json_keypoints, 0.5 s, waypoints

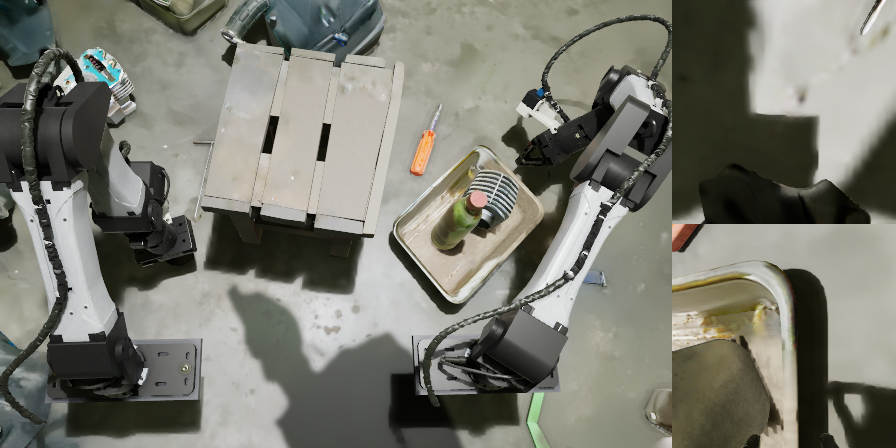R 400 -438 87, -5 51 -86, 51 -73 -46, 29. L 225 256 56, 1 -5 -100, 26 -96 5, 58. Camera -13 -9 1036, 28 -4 -96, -2 -100 4
{"right": {"points": [405.7, -499.3, 190.1, 387.8, -420.4, 98.2, 412.4, -455.7, 75.9]}, "left": {"points": [224.1, 261.5, 175.8, 235.7, 217.8, 57.9, 215.0, 293.4, 54.0]}}

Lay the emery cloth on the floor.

{"right": {"points": [405.8, -499.3, 189.9, 388.1, -420.6, 97.9, 412.4, -455.6, 75.8]}, "left": {"points": [229.3, 261.4, 151.0, 241.4, 221.7, 32.8, 222.4, 291.3, 29.5]}}
